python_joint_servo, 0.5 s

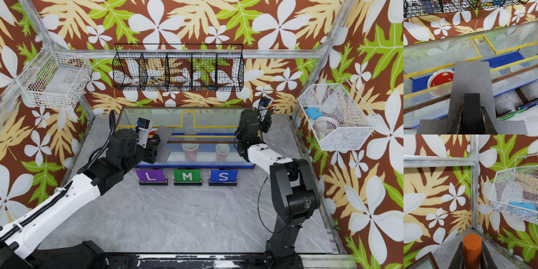R joints 13 105 68 38 57 0, 508 -331 285, 72 -69 1, -69 -72 -1, 17. L joints -32 71 60 -17 -9 -6, 352 115 283, 82 -33 -47, -36 -93 3, 16. Camera -118 -54 895, 63 0 -77, -1 -100 0
right.servo_j([0.229, 1.830, 1.188, 0.665, 0.992, 0.005])
right.gripper.move(0.017)
left.servo_j([-0.558, 1.242, 1.056, -0.304, -0.165, -0.107])
left.gripper.move(0.016)

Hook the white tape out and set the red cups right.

right.servo_j([0.228, 1.829, 1.195, 0.633, 0.990, 0.018])
right.gripper.move(0.000)
left.servo_j([-0.648, 1.526, 1.371, -0.349, -0.440, -0.242])
left.gripper.move(0.000)
